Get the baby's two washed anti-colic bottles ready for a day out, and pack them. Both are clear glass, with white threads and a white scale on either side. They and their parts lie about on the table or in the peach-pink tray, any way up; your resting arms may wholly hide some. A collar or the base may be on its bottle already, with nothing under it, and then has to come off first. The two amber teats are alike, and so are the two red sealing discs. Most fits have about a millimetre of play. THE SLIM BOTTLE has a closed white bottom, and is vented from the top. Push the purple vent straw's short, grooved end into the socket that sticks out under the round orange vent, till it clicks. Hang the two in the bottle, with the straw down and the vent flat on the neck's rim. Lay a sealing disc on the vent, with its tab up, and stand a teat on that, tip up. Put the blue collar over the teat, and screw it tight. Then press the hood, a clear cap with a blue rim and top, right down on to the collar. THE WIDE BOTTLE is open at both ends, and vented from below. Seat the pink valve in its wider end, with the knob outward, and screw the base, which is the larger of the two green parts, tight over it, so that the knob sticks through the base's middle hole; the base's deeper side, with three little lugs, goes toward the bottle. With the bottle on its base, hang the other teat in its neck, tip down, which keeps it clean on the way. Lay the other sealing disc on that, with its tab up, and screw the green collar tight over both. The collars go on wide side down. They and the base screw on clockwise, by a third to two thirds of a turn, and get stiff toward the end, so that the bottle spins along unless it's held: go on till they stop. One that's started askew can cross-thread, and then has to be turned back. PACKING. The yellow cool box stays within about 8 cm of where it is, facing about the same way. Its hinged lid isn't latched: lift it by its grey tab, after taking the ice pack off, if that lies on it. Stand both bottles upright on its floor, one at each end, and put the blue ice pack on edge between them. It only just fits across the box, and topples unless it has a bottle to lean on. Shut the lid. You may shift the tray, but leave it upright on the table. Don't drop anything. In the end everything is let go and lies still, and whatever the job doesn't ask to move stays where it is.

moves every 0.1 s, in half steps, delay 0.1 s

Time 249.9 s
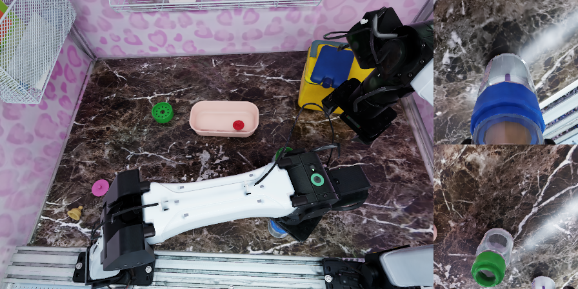C562 R558617322493599516560517422067 L527640280505600498574495433046

L498572500498500510490
L500574500498500512490
L500574500496500512490
L500574500496500512490
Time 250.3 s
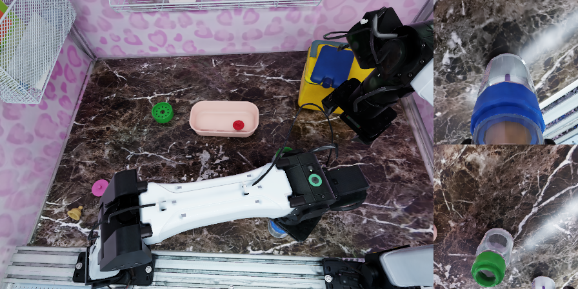C562 R558617322493599516560517422067 L527640280506600499574494433046

L500574500496500512490
L500574500496500512490
L500574500496500512490
L500574500496500512490
L500574500498500512490
L500574500498500512490
L500574500496500512516
L500574500496500514516
L500572500496500514515
L500544500499500508500
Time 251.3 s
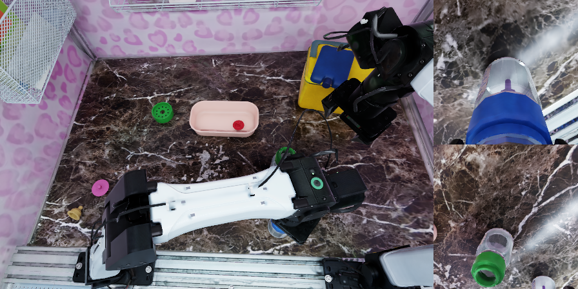C562 R558617322493599516560517422067 L527647280503600498574497433060

L502506500
L504488503
L502486502
L500486502
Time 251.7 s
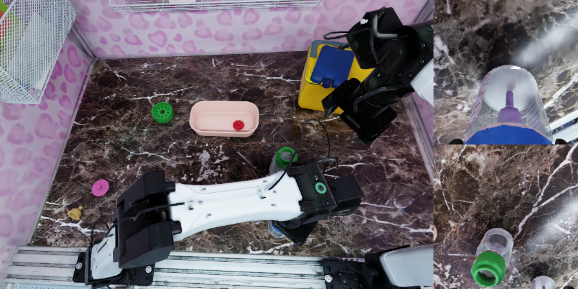C562 R558617322493599516560517422067 L528651280500600497574498433061

L500486500
L500486500
L500486502
L500486502
L500488502
L500490500
L500494500
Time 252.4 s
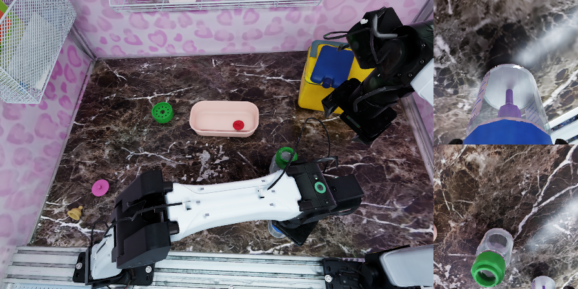C562 R558617322493599516560517422067 L528650280501600497574497433061

hold
hold
hold
R500500500500500500515 L500472502
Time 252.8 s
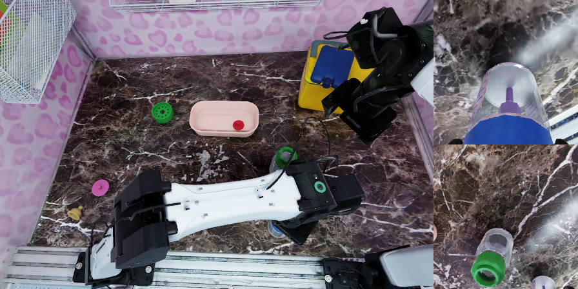C562 R558617322493599516560517422067 L527650280501600497574497433061

R500500500500500500515 L502442502500502498500
R500498500500500500508 L502418502503504492500
R500500500 L497412504506506491500
L489428502507506495500
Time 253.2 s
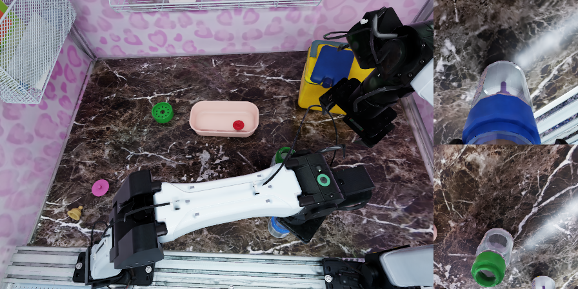C562 R558617322493599516560517422082 L529640281506600498574495432061

L491428505509508491500
L493428505512512490500
L493424507514514486500
L491418517517514482500
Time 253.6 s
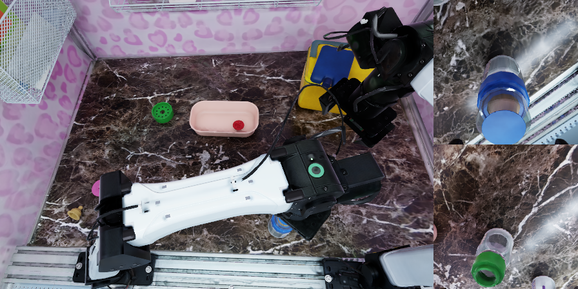C562 R558617322493599516560517422082 L529627281513599502571492430061

L486418526519514483500
L488442524516510488500
L475468541513508496500
L460492558510506502500
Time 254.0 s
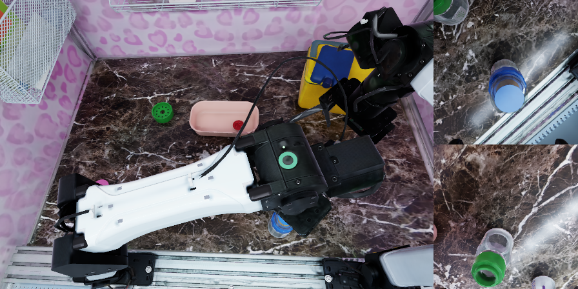C562 R558617322493599516560517422082 L526613282523597508567491426061

L465506553507504505500
R482512497498494498500 L460522556505502509500
R464524494494486497500 L461534552502502511500
R453534492491480494500 L450546557500502514500
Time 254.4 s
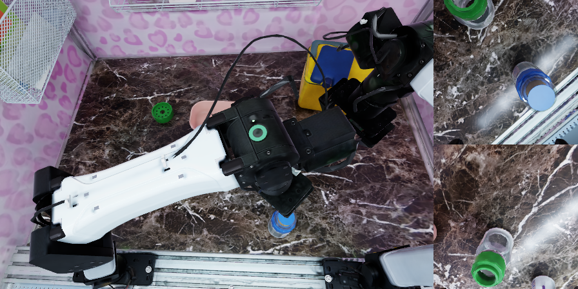C562 R558618322492599515562516423082 L519612290521597510567493426061

R450540494489480494500 L445546562500500512500
R452540496491480494500 L446542560498500510500
R452540494491480494500 L445542554499502508500
R468526497495486495500 L470530538
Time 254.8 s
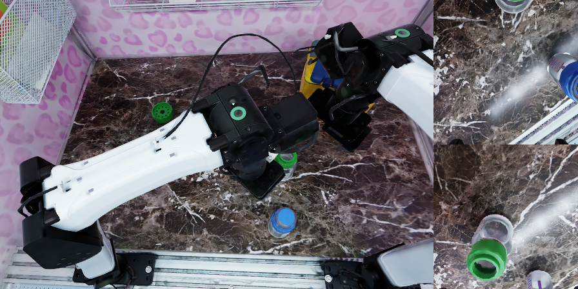C562 R549623320493599508570511430082 L508618298512599509570498429061

R468528497495486495500 L464534533497504504500
R466530497493484495500 L458536532495502503500
R456536495491480492500 L442544535493500507500
R459536493491480492500 L434540534494496501500
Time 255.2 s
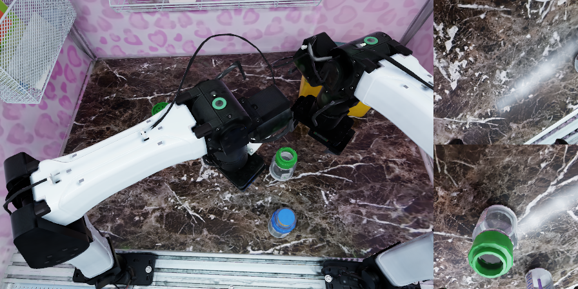C562 R543628320494600504576507435082 L500622304507599508571500430061

R466528497495484495500 L439534525496496497500
R474518500498486498500 L449530514497496495500
R482512501498490498500 L472520512499498494500
R486510500498490498500 L480520509499498492500
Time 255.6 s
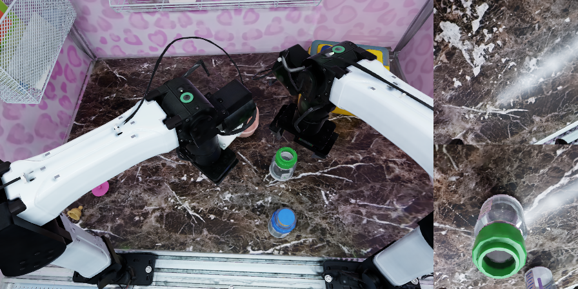C562 R537632319496600500581503441082 L487625307505600507575501434061

R490508500498492498500 L481520505497496491500
R490506500500492498500 L479520503498496489500
R490504500500494498500 L483516503500496490500
R491504503500494498500 L489516502499496492500
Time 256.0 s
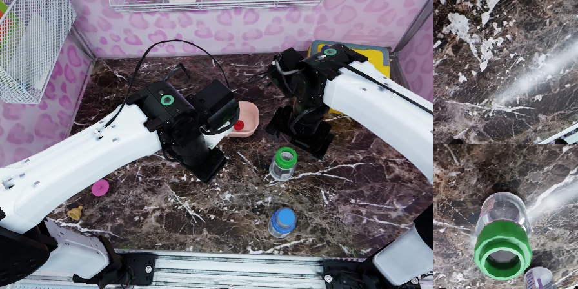C562 R536633318496600498582502443082 L482626307508599507577499436061

R493504503 L497516504499498494500
R495502503 L497518504497498493500
R495500503 L493518503497496493500
R498500502 L490518500499496492500
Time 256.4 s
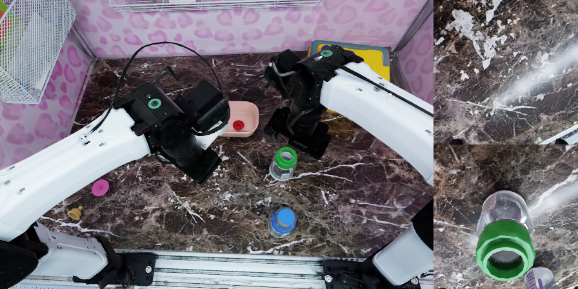C562 R535634318496600498583502444082 L480626307510599508578497438061

R497500504 L496516501499496494500
L504514503499498494500
L509516506
L507518505
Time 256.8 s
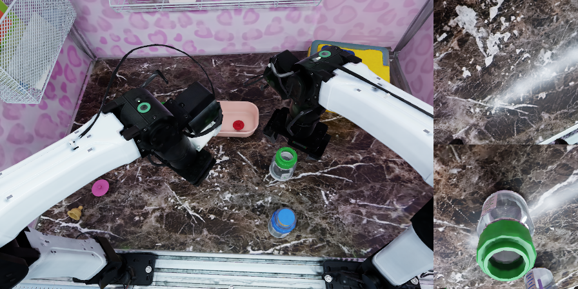C562 R535634318497600498583501445082 L478626307512599509579496439061

R500496502 L507518505
L505518505
L506514503
L506510503
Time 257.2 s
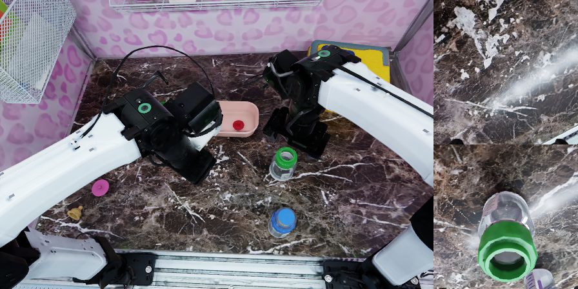C562 R535634319497600498584501445082 L478627307513599509580495440061

L504506501
L502506500
L500506500
L500506500
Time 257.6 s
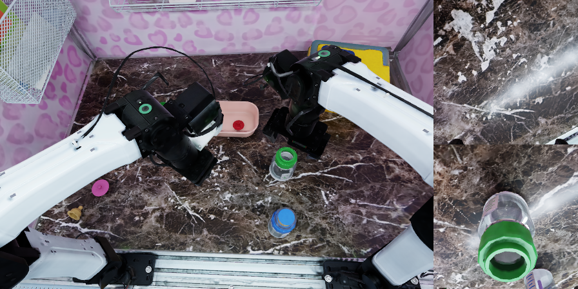C562 R535634319497600498584501445082 L479627307514599509580494440061

L498504500
hold
hold
hold
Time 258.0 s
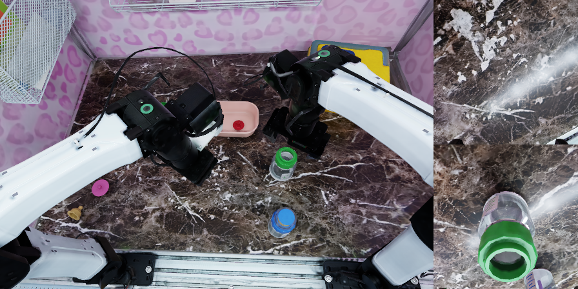C562 R535634319497600498584501445082 L479628307514599508580494440061

hold
R496512497500510500500
R493526495500518500500
R493538495498520500500
R497546491498520500500
R499542496498516500500
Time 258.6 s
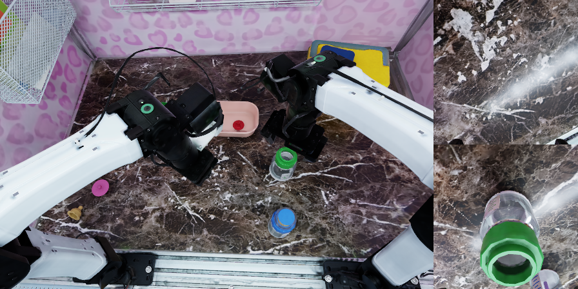C562 R534637318497600499581502441082 L479628307514599508580494440061

R498540498498512500500
R498534500500508500500
R500536498
R503534494
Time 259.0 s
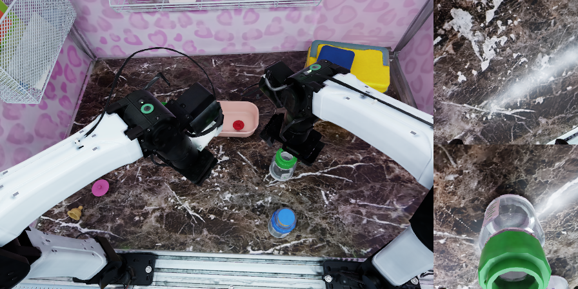C562 R533641318497600499579502438082 L479628307514599508580494440061

R503532496
R503530496
R503530494
R503530494
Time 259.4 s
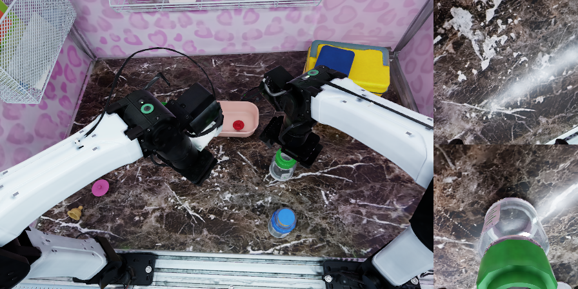C562 R533643318496600500578503438082 L479628307513599508580494440061

R503528492494504497500
R503524494
R505522493494502497500
R506520491494502497500
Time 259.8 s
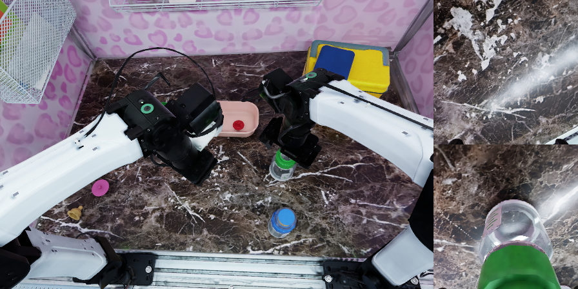C562 R533645319496600500578503438082 L479628307513599508580494440061

R506518491
R506518491494502497500
R506516491
R503510494
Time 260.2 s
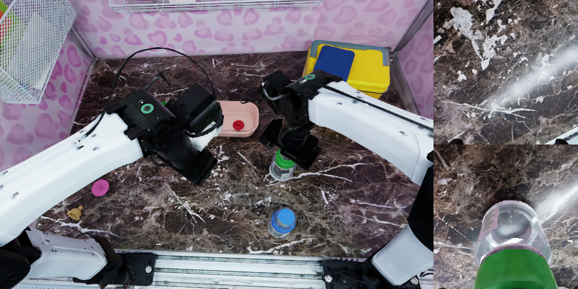C562 R533646318497600499578502438082 L479628307513599508580494440061

R502504498
hold
hold
R500500500500502500460
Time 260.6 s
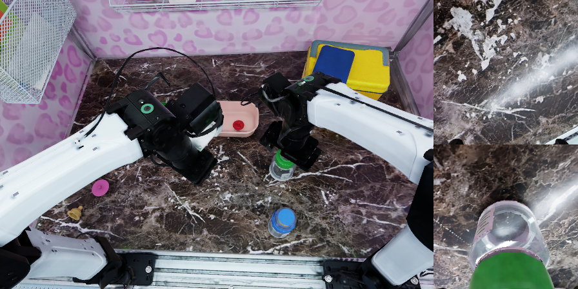C562 R534647318498600498578501437082 L479628307513599508580494440061

R500500500500502500460
R500500500500500500460
R500500500500500500460
R500500500500500500460
